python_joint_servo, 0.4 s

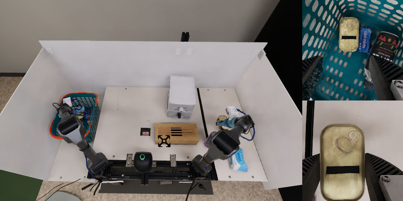R joints -52 89 -59 26 53 -68, 272 -486 235, 41 3 -91, 6 -100 -1, 56. L joints 39 109 -71 -13 30 25, 367 557 175, 39 21 -89, 40 -92 -4, 68. Camera -193 -8 1178, 56 1 -83, 1 -100 0
right.servo_j([-0.903, 1.553, -1.028, 0.458, 0.926, -1.188])
right.gripper.move(0.056)
left.servo_j([0.681, 1.905, -1.233, -0.221, 0.525, 0.444])
left.gripper.move(0.068)

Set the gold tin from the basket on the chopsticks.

right.gripper.move(0.015)
left.servo_j([0.721, 2.042, -1.134, -0.652, 0.282, 0.900])
